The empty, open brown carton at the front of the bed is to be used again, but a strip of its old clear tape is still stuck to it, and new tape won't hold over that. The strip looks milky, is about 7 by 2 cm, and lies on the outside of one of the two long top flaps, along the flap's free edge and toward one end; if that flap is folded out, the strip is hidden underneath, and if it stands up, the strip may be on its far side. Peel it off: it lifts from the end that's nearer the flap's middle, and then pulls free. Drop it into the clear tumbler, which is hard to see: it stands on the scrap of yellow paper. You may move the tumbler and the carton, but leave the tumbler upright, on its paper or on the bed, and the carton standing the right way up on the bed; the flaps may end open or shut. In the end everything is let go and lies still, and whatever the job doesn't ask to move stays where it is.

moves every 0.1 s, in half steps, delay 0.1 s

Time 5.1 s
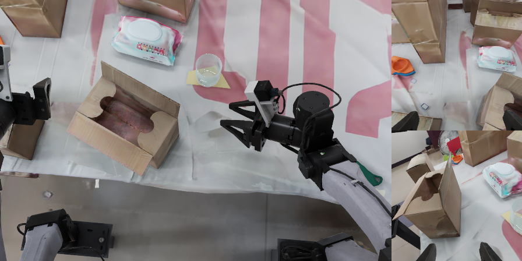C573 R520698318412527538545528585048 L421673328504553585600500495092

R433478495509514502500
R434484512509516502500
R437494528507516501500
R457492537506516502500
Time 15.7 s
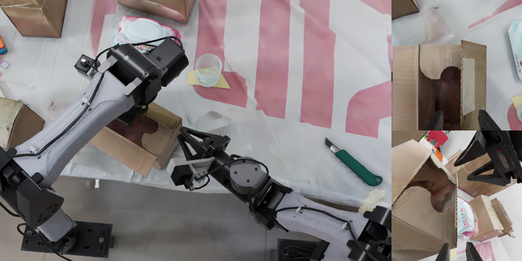C573 R498700305426511566533420550019 L464698326464590524546495588040

R542502478494498492500
R535512480492498491500
R531516479491496489500
R534512476492496491500
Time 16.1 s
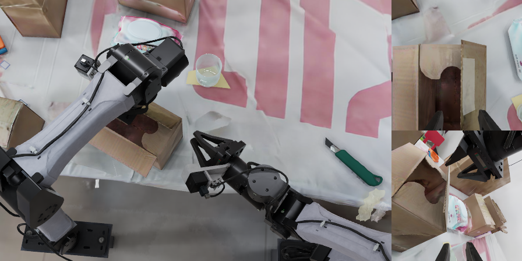C573 R503698303427511567534420550019 L464698326464590524546495588040

R530504481492496493500
R524508481492496493500
R520514483491496492500
R520516483491496492500
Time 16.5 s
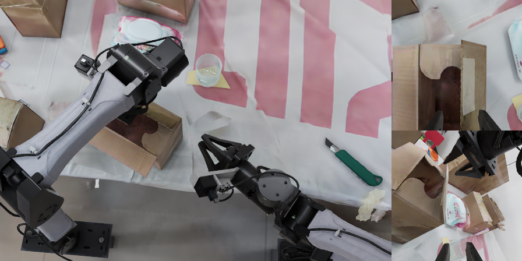C573 R507696301427511568534420549019 L464698326464590524546495588040

R520514483492496493500
R521512484492496493500
R516512487492496493500
R511514491494496495500
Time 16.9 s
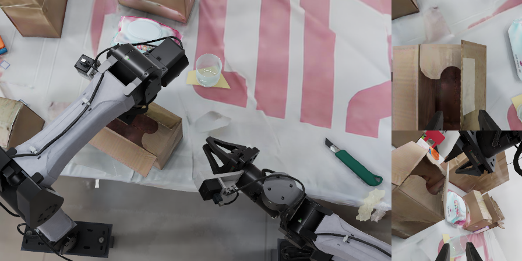C573 R510695300427512568534420550019 L464698326464590524546495588040

R505516491494494495500
R505516491494494495500
R505514491494494495500
R505512491494496495500
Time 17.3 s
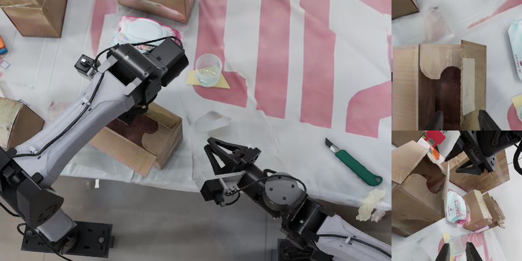C573 R510695299427512568533420550019 L464698326464590524546495588040

R504512493494496495500
R505512494494496495500
R504510493495496496500
R504508493494496498500
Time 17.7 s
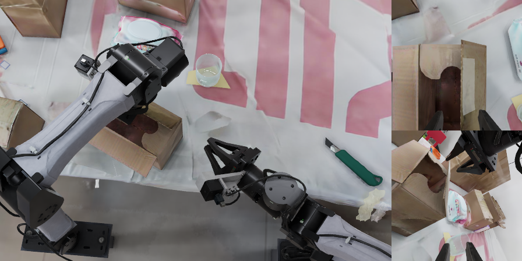C573 R510696299427513567533420550019 L464698326464590524546495588040

R505508494494496498500
R505508494494496498500
R504510493494496498500
R504508493494496498500
R504508493494496498500
R504508493494496498500
R504510493494496498500
R504510493494496498500
R505508494494496498500
R505506494494496498500
R505506494
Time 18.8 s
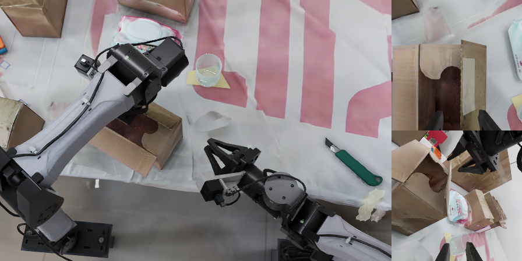C573 R510696299427514567532420551019 L464698326464590524546495588040

R502506494
R502504494
R504504495
R504504495
R504504495
R502502494
R504502495 L502506501
R504504495 L503512503
R503502497 L505516504500502500500
